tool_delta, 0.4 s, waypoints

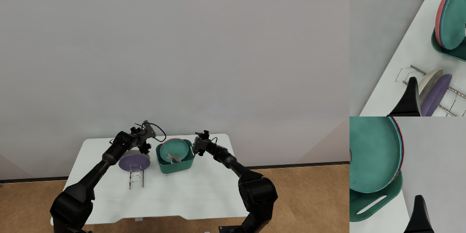R 143 768 564, -41 49 77, 20 -78 60, 60. L -140 684 493, 19 78 59, 55 41 -72, 69. Camera 1056, 1 72 70, 100 -2 0

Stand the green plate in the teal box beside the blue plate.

R500502500500500500501 L500500500500500500501
